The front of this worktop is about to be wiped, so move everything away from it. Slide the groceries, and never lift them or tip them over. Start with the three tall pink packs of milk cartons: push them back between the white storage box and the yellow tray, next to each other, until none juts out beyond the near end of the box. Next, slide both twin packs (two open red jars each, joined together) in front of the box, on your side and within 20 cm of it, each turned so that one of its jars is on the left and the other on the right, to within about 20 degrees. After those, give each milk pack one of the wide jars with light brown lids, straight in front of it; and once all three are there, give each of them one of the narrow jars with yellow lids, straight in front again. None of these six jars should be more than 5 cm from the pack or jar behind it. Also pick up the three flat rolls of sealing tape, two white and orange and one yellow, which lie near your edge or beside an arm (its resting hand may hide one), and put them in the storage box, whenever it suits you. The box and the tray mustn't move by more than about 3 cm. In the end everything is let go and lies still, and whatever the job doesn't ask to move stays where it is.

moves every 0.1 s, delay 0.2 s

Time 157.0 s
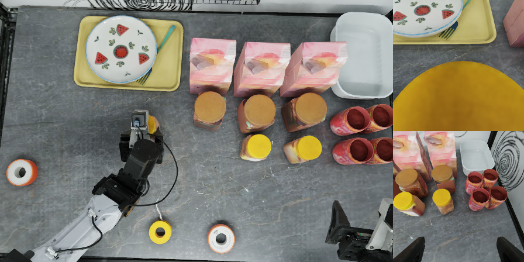C581 R584658243510562578599500487089 L473708290503566575600500496055

L532505487496498502500
L526505489497498502500
L531505488497499502500
L531505487497498502500
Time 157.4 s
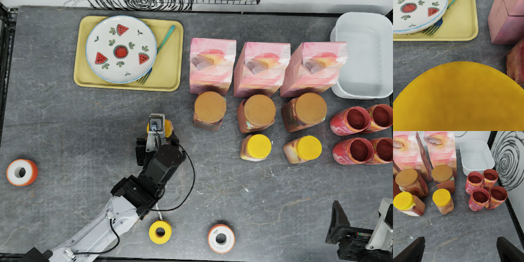C581 R584658243510562578599500487089 L483708288503566575600500496055

L524505490497498502500
L529505488497499502500
L529505488497498503500
L525504490497498503500
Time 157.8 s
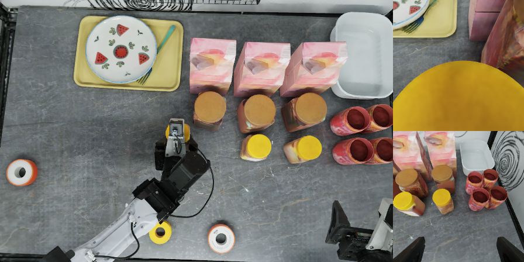C581 R584658243510562578599500487089 L493708285504566575600499495055

L525505489497499503500
L519505489497499503500
L516504492497498503500
L515504492497499503500
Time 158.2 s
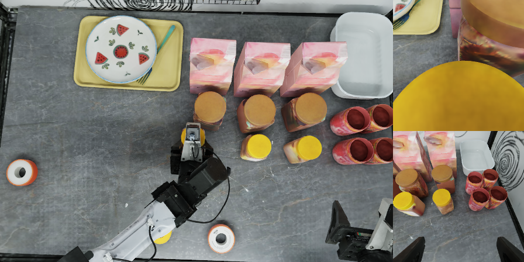C581 R584658243510562578599500487089 L503708282504566575600499495055

L511504492497499503500
L509504493497499503500
L508504493498499503500
L509504493498500503500
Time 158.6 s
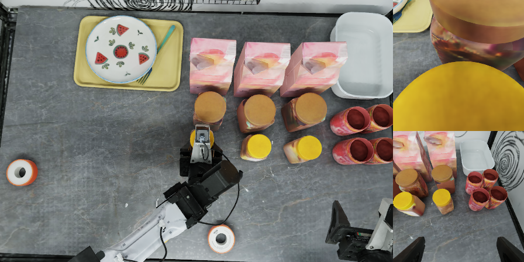C581 R584658243510562578599500487089 L508708281503567574600499496055

L509504493498500503500
L509504493498500503500
L508504494498500503500
L505504495498500503500
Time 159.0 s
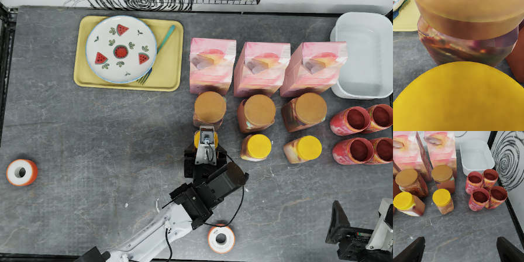C581 R584658243510562578599500487089 L511708280503567574600499497055

L502504495498500503500
L501504495498500503500
L501504495498500503500
L501504496498500503500
